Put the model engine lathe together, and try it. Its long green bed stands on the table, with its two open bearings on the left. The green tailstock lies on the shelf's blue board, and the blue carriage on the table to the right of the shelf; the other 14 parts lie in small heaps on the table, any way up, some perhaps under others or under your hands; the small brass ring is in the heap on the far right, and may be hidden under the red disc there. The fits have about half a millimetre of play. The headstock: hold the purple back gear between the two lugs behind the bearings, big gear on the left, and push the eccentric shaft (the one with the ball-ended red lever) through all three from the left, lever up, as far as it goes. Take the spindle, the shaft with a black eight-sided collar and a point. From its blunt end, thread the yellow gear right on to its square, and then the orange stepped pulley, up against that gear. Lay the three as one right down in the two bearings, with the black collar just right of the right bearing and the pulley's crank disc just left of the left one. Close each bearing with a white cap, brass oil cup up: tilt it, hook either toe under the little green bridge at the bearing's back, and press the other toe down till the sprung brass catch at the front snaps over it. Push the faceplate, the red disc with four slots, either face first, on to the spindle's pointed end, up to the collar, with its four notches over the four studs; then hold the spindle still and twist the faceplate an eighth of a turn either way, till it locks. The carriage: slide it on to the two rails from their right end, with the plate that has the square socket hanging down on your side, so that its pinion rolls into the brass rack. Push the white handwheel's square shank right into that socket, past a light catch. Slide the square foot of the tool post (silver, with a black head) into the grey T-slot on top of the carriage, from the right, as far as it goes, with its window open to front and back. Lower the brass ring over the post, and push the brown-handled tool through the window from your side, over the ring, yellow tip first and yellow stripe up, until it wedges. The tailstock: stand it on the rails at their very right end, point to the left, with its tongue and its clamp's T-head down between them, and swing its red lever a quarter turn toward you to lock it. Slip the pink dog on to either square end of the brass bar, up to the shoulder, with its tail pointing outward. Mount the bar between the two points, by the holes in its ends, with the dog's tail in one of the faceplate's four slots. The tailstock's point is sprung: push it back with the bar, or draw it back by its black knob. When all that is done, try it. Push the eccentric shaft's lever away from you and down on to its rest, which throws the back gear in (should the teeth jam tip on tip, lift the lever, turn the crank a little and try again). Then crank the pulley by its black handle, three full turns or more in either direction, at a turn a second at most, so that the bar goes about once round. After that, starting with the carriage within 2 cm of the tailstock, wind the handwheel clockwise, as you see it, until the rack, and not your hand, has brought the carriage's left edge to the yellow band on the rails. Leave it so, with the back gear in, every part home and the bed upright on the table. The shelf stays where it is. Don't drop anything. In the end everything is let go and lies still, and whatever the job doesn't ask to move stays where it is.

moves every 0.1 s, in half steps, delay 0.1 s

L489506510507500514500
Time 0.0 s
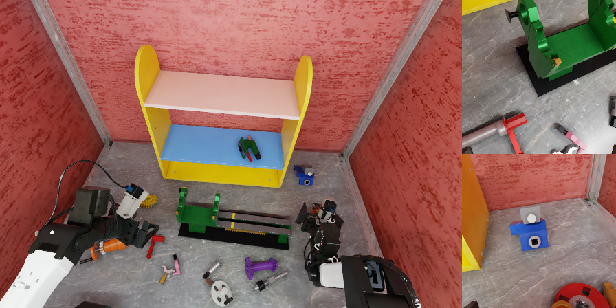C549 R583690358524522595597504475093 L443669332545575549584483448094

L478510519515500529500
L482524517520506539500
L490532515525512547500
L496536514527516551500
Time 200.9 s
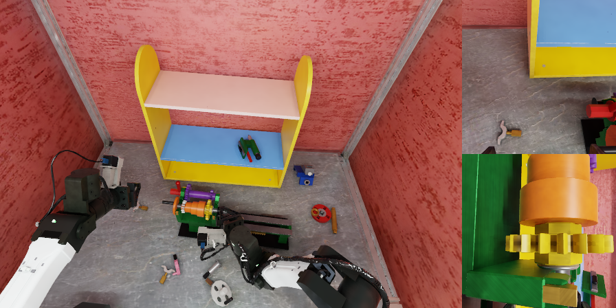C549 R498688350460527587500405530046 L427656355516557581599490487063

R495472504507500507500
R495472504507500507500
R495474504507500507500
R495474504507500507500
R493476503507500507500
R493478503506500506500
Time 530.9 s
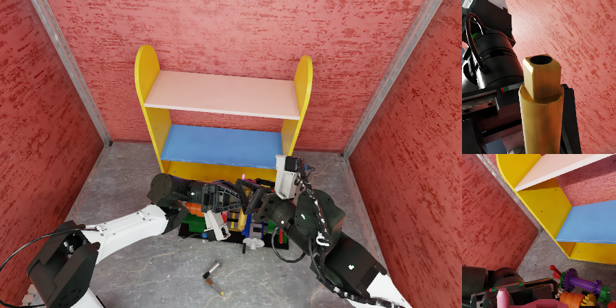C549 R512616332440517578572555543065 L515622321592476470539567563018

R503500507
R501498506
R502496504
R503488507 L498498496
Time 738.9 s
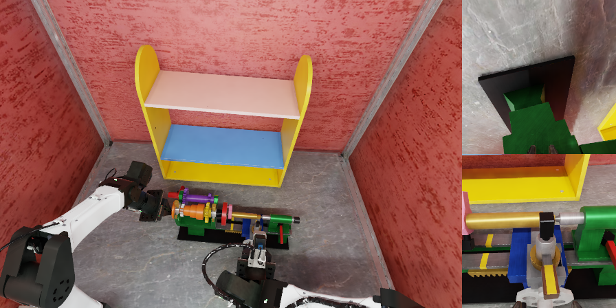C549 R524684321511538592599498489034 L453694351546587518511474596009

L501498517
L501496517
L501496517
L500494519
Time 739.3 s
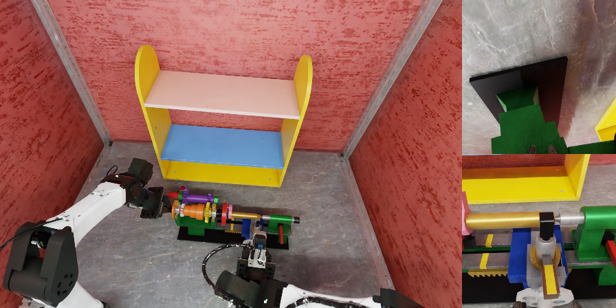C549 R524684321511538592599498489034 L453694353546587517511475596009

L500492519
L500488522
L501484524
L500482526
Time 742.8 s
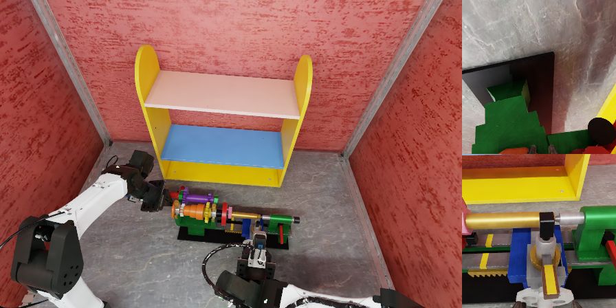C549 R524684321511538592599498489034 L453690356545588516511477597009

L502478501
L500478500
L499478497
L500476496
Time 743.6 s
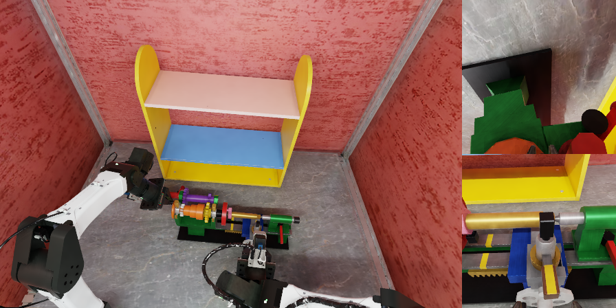C549 R524684321511538592599498489034 L453688357545588516511477597009

L499466483
L499464480
L497462475
L497462472
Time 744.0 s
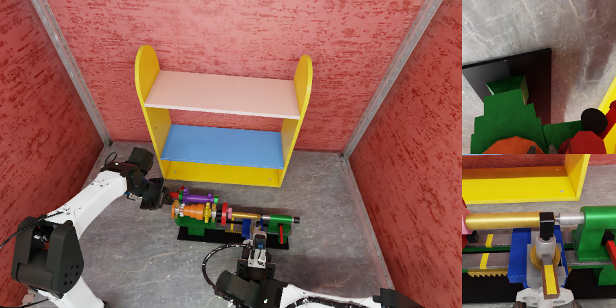C549 R524684321511538592599498489034 L453688357545588516511477597009

L497460467
L498462463
L497466460
L496470457
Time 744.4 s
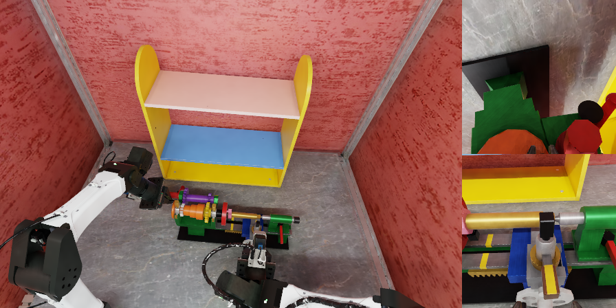C549 R524684321511538592599498489034 L453686356545587518511475596009

L497474453
L496478450
L496480447
L495486445494500498492
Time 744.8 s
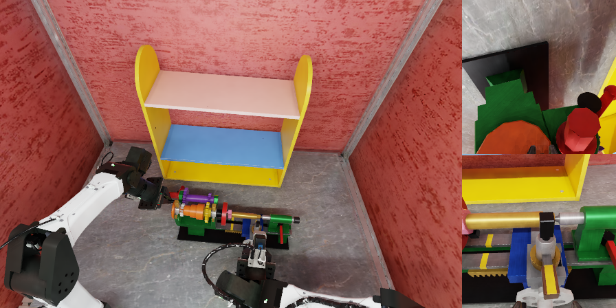C549 R524684321511538592599498489034 L453684355545587519511473596009

L496490443491500499492
L496492440491500499492
L495496437488500500492
L494500435487500499492
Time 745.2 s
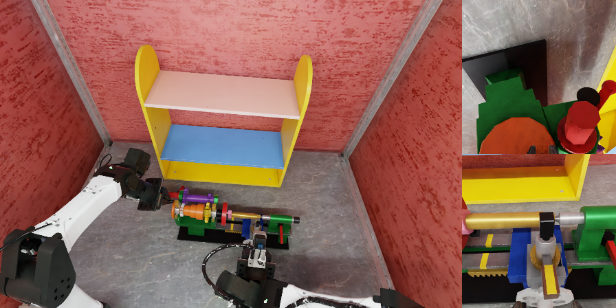C549 R524684321511538592599498489034 L453683355546586522511470595009

L494502432486498500492
L495506430483500501492
L494510427481500500492
L494516427478498500492
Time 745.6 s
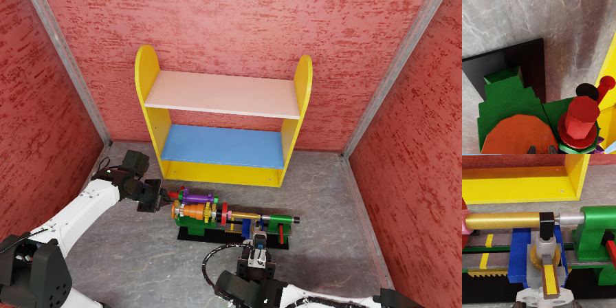C549 R524684321511538592599498489034 L453683354546585525511466594009

L494518425478498500492
L495522423476498501492
L493528422473498502492
L494532420470498502492
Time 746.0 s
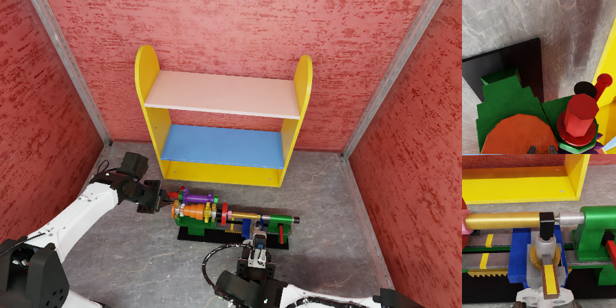C549 R524684321511538592599498489034 L453683354546584528511463592009

L492536419470498502492
L494540420468498501492
L493544422467498503492
L493542422465498503492
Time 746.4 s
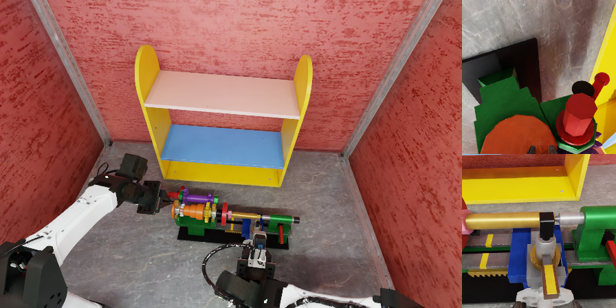C549 R524684321511538592599498489034 L453683354547583530511461591009

L492542419465498503492
L492542419463498502492
L492542419463498502492
L492540419463498502492
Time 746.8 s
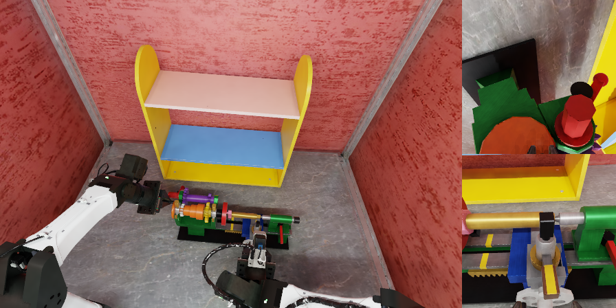C549 R524684321511538592599498489034 L453683354547583531511460591009

L492542419463498502492
L492540419462500504492
L493538422462500504492
L494538425462500504492
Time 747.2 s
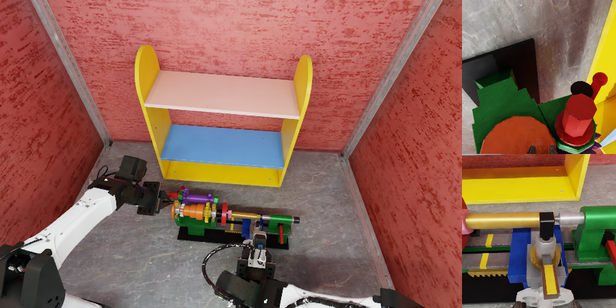C549 R524684321511538592599498489034 L453683354547582532510459590009

L493538426462500504492
L493538429462500504492
L492538431461500506492
L494540432461500506492
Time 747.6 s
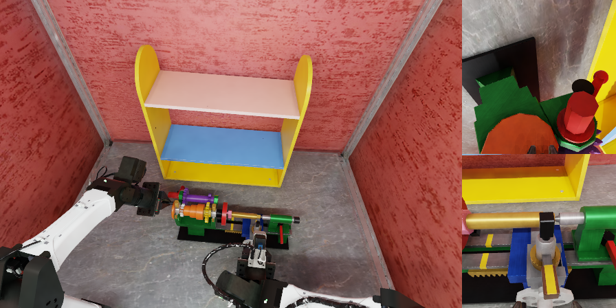C549 R524684321511538592599498489034 L453683354547582533510458590009

L492540431461500506492
L492538431461500506492
L492540431461500506492
L494540432461500506492
L494538432461500506492
L492540431461500506492
L492540431461500506492
L494540432461500506492
L500500500500500500492
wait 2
L500502493
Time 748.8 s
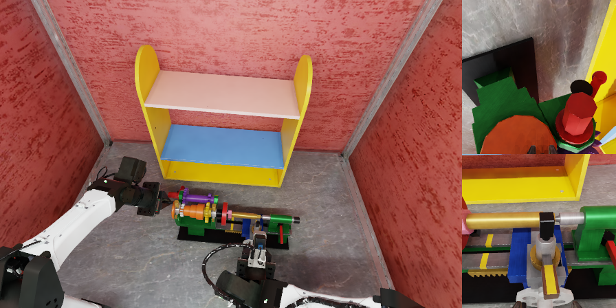C549 R524684321511538592599498489034 L453683354548581534510457590009

L500500493
L499500497500500500492
L500500500
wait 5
L495510478487500501492
L493520455476502504492
L490520449465500506492
L488518445455500507492
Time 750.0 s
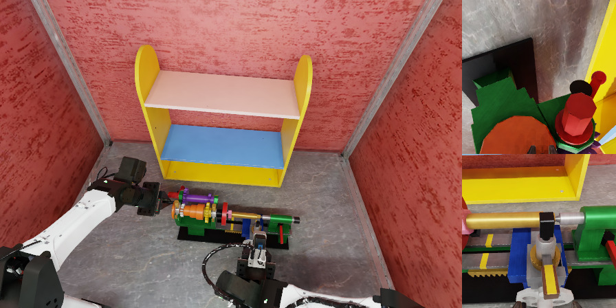C549 R524684321511538592599498489034 L453683354548582533510458590009

L493508474458500506492
L497500508469500504492
L497500508479500503492
L497498498489500502492
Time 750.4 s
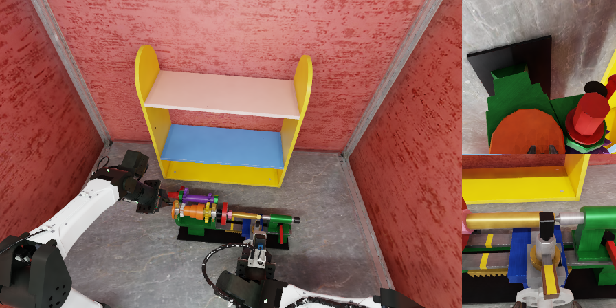C549 R524684321511538592599498489034 L453683353546587520510473596009

L496496488
L497494486
L496494483
L497496479
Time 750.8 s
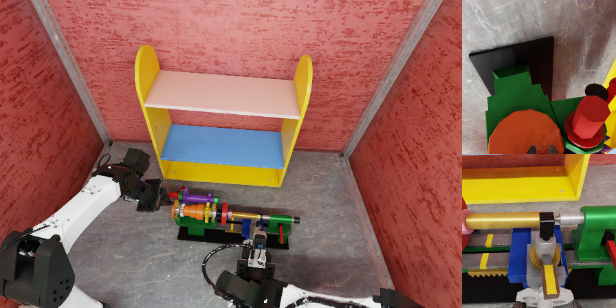C549 R524684321511538592599498489034 L453683353546587519510473596009

L496496476
L497498475
L496502476
L497504479
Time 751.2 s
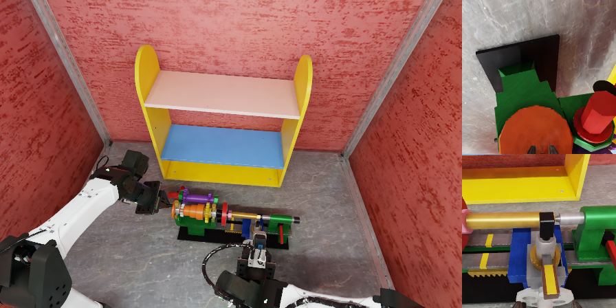C549 R524684321511538592599498489034 L453682349546587519510474596009

L497504482
L499504487
L499500494
L498494499507500500492
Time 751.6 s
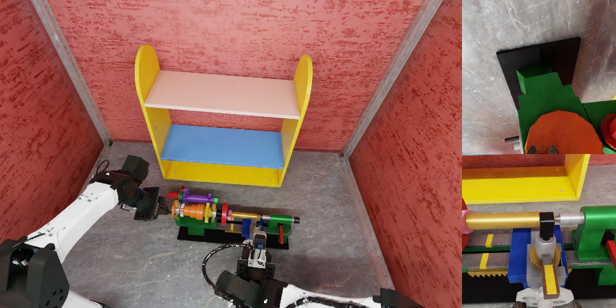C549 R524684321511538592599498489034 L452686345545588514510480597009

L499488502510500499492
L500488500510500499492
L500492500508500498492
L500494500508500498492
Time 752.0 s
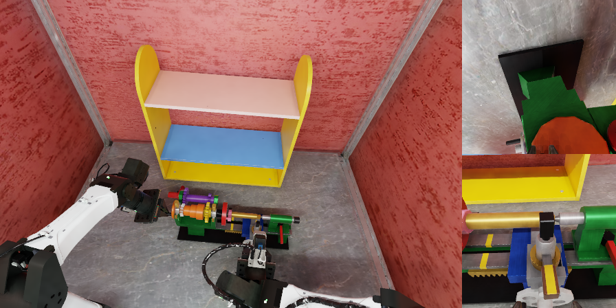C549 R524684321511538592599498489034 L452687345545588516510477597009

L499496497506500499492
L499496497
L499496497
L499498497
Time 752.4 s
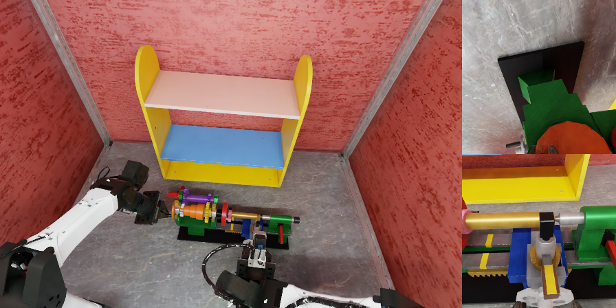C549 R524684321511538592599498489034 L452688344545588517510476597009

L499500497
L499502497
L499502497
L500504500
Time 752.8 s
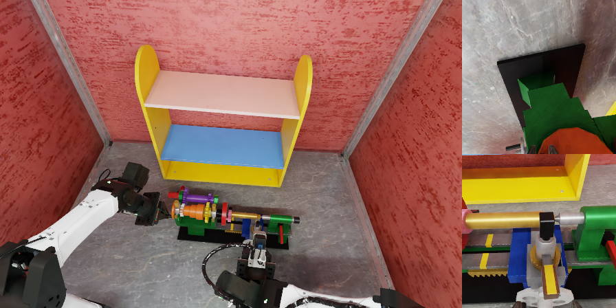C549 R524684321511538592599498489034 L452690345546587518510475596009

L500504500
L499506502
L500508504
L500510504
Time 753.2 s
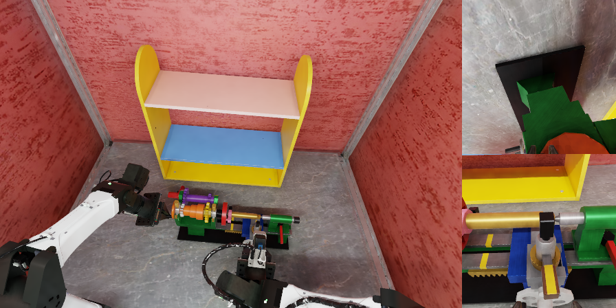C549 R524684321511538592599498489034 L452691345546587518510475596009

L499510509
L499514509
L498516511
L499514513
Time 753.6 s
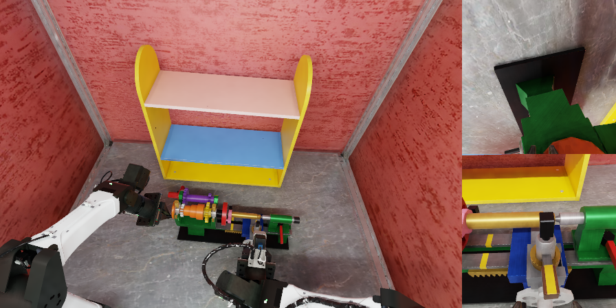C549 R524684321511538592599498489034 L452692345546587518510475596009

L497512515
L499512516
L498508518
L499506521
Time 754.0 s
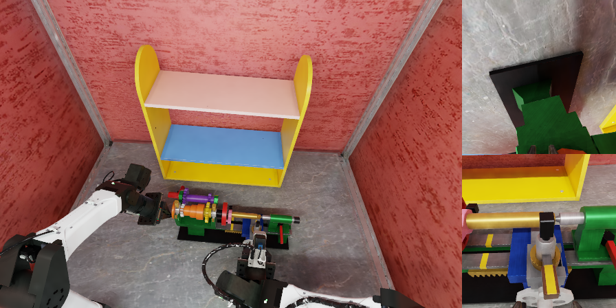C549 R524684321511538592599498489034 L452694347546587518510475596009

L498504522
L499502523
L499502521
L497500515
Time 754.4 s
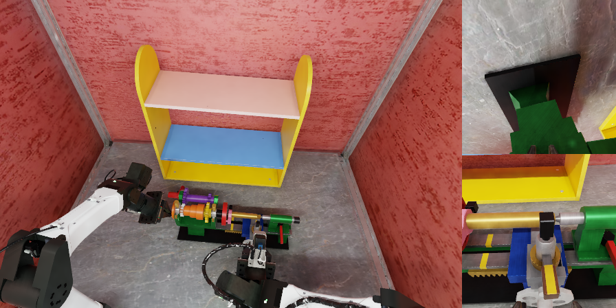C549 R524684321511538592599498489034 L453694348546587517510476596009

L499500513
L499500513
L499500513
L499500513
L497500512
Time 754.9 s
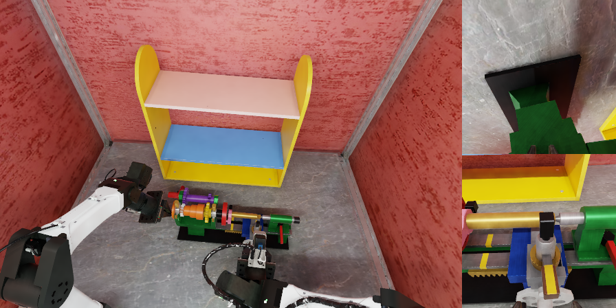C549 R524684321511538592599498489034 L453694349546587517510476597009

L498498511
L497498508
L497498508
L497498505
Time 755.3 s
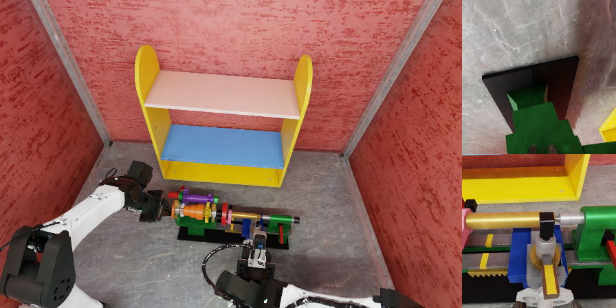C549 R524684321511538592599498489034 L453695349546587516510477597009

L498498503
L498498503
L498498503
L498498503
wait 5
L501498506
L502498508
L501498513
L503496518
L500496522
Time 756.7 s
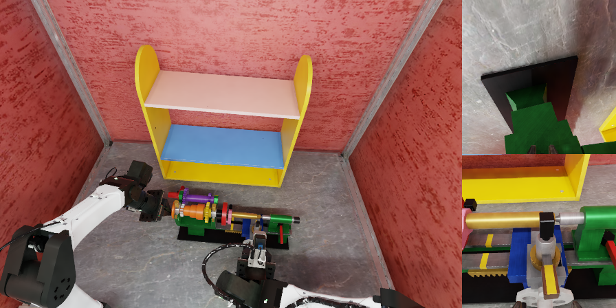C549 R524684321511538592599498489034 L453695350546587516511476597009

L500494522
L500492522
L501490520
L502488523
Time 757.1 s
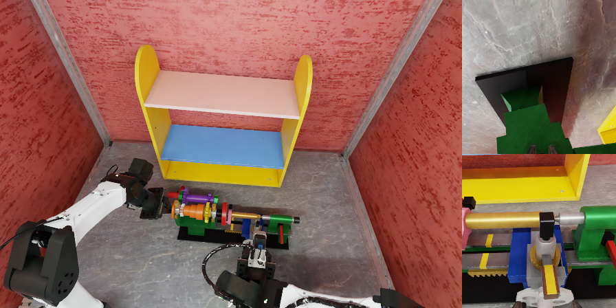C549 R524684321511538592599498489034 L453694352546588515511478597009

L503484525507500500492
L503482525507500500492
L502480527507500500492
L503476528507500500492
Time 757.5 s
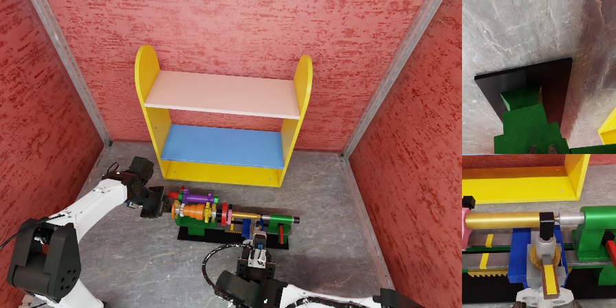C549 R524684321511538592599498489034 L453694352545588514511479597009

L503474528510500499492
L503472525510500499492
L503468525510500499492
L503466525510500499492
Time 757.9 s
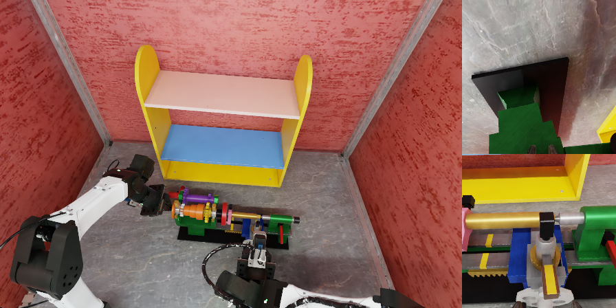C549 R524684321511538592599498489034 L453693354545588514511480597009

L504464524510500499492
L504464519508500498492
L503460518508500498492
L502458516511500498492
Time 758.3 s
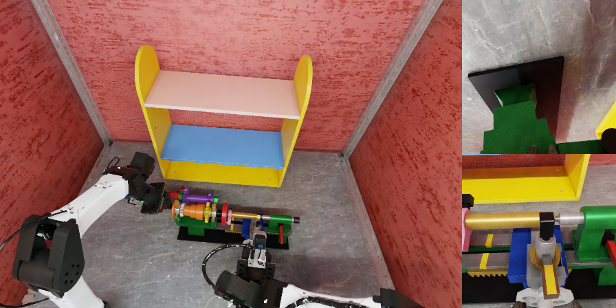C549 R524684321511538592599498489034 L453692355545588513511480597009

L501456513511500498492
L503458507508500498492
L502456504508500498492
L502454501508500498492
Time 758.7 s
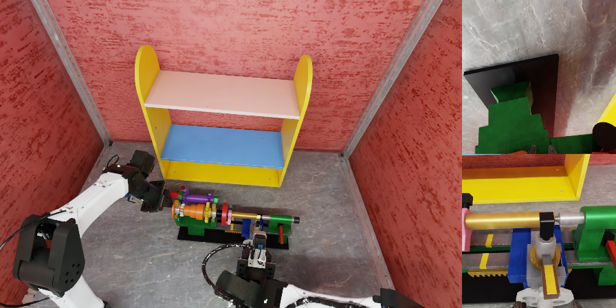C549 R524684321511538592599498489034 L453691356545588514511478597009

L501454498507500497492
L500452493507500497492
L499452490507500497492
L500452486507500497492
